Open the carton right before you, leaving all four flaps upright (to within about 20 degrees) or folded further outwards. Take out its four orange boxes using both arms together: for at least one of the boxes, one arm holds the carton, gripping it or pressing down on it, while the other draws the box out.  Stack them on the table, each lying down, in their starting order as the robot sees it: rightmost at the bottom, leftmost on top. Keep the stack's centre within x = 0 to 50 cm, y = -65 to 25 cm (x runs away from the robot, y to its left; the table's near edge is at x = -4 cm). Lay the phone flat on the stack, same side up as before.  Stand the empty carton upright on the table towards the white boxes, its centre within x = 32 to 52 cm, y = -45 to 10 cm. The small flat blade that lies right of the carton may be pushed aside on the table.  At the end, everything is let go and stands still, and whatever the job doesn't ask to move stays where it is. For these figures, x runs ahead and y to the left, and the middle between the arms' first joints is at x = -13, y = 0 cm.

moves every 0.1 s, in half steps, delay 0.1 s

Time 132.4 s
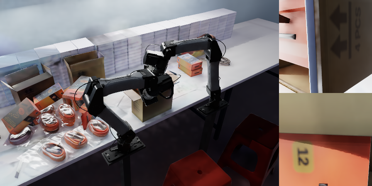C535 R514681510472596504579521558064 L502675484488569571539569439002

R519534515507498481489
R505528503502496488483
R494518495498496495487
R493518496498496495488
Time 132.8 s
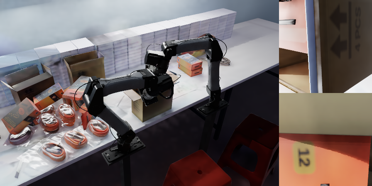C535 R516682512474596505579518558051 L502675484488569571539569439002

R495518497499496493488
R496518498499496493488
R496518498499496493490
R496520498499496493490
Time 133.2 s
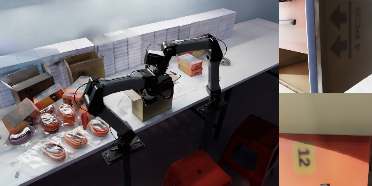C535 R516682511474596505579518558051 L502675484488569571539569439002

R496520498499496493490
R496518498499496493490
R496518498499496493490
R495476497495496504490 L503502499497502501499
R492432498494494515490 L505506496494502503499
R506400510491494522490 L505504496495502502499
R517370520487496529490 L503504495
R527346523482496536490 L499506493
R533322524481496542490 L499508493
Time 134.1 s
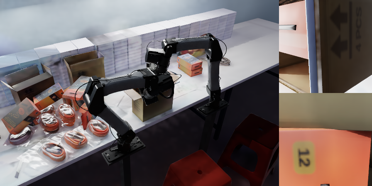C535 R519678514478597505579515559051 L502674484488569571538570439002

R533312519480494548490 L500510491494502499499
R532316517479492550490 L500510491494500499499
R538328518477490549490 L501510494
R546332519476490551490 L501510494
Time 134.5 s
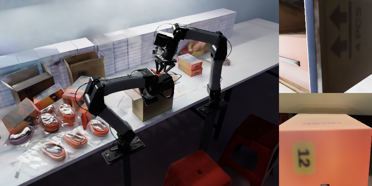C535 R526659518469595496578528556051 L502674484488569571537569438002

R554334521474488559490 L500506496
R561336518470488566490 L500506496
R574352518468494571490 L500506496
R585368515466500575490 L499506497
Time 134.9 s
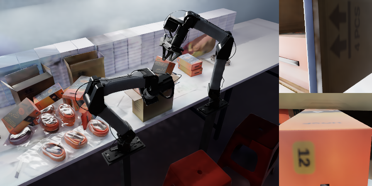C535 R533643525454587485573547549051 L503674484488570570538569438002

R604400513470520575490 L499504497
R614428505469534572490 L499504497
R587450527477550562490 L501504498
R554460557486560553490 L501504498
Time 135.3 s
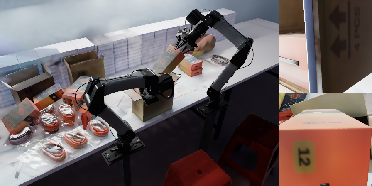C535 R550635535428568491564572527051 L503675484488570570538568438002

R518470591493568544490
R507484612496576534490
R511486618500576531490
R523484620502578530490
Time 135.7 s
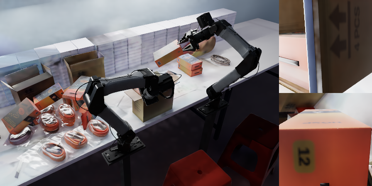C535 R551636554419554521556583502051 L503675484488570570538568438002

R540486618505576530490
R549486613509570527490
R565492610512564524490
R574492606514558521490
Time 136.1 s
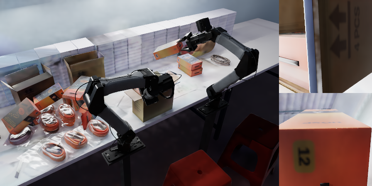C535 R555643576430550551547586481051 L503675484488570570538568438002

R588498600516548517490
R595500594518540514490
R601506593519536512490
R600510590518530509490
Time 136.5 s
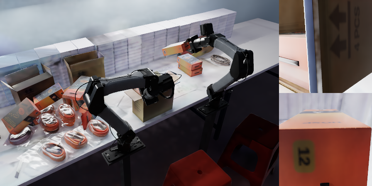C535 R570653595449547572536588468051 L503675484488570570538568438002

R603512589518528509490
R604510590519530507490
R588504577518524505490
R572502562514520503490
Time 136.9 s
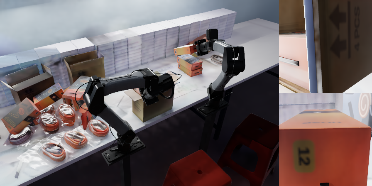C535 R590664612467546582526588461051 L503675484488570570538568438002

R546492542512512502490
R534482531513508500490
R518462521517502502490
R513458514517502502490
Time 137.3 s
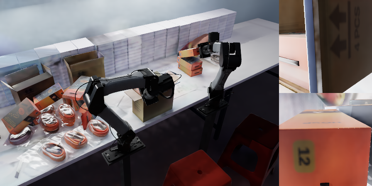C535 R597672619474549583523587456051 L503675484488570570538569438002

R507456508517500502490
R507456508517500502490
R505456507515500501490
R507454508515500501490
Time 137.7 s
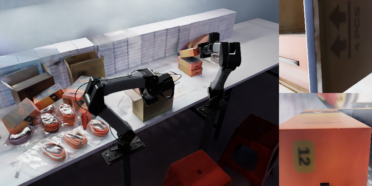C535 R598672619475548584523587457051 L503675484488570570538569438002

R503456506515498501490
R502456505515498501490
R496462503512496502490
R493468501508496502490
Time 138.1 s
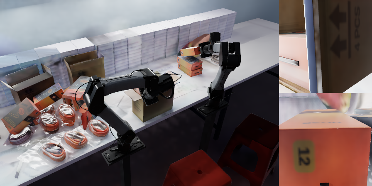C535 R599671620476546585522588459051 L503675484488570570538569438002

R494470499508496502490
R496470500509498500490
R497472501507498499490
R500480504
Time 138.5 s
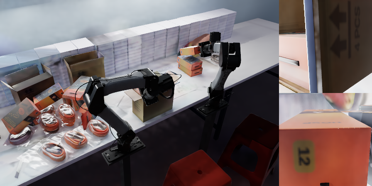C535 R599669620474544586522589461051 L503675484488570570538569438002

R500488504
hold
hold
hold
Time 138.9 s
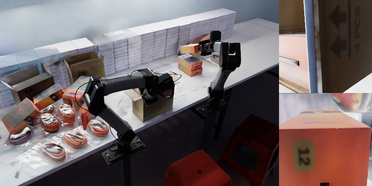C535 R598666620474542587522590463051 L503675484488570570538569438002

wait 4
R495500502504498502490
R488498505510494503490
R491512504508494502490
R492542498
R496574491487498503490
R499588488483500502490
